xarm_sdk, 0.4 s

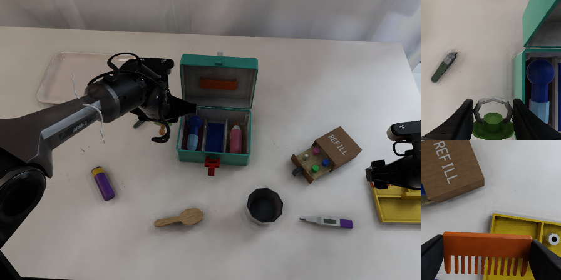R 285 -356 108, 41 1 -91, 12 -99 5, 79. L 407 136 105, 35 0 -94, -2 -100 -1, 35. Camera 6 10 693, 50 2 -87, 5 -100 1
right.set_servo_cartesian([284.7, -356.3, 108.4, 177.0, -23.8, 8.4])
right.set_gripper_position(671)
left.set_servo_cartesian([406.6, 136.2, 104.5, -179.5, -20.7, -1.3])
left.set_gripper_position(294)

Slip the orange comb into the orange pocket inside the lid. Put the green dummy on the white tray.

right.set_servo_cartesian([312.2, -292.4, 119.4, 176.6, -36.8, 12.0])
right.set_gripper_position(320)
left.set_servo_cartesian([433.8, 199.9, 102.6, -179.4, -21.9, -1.7])
left.set_gripper_position(0)
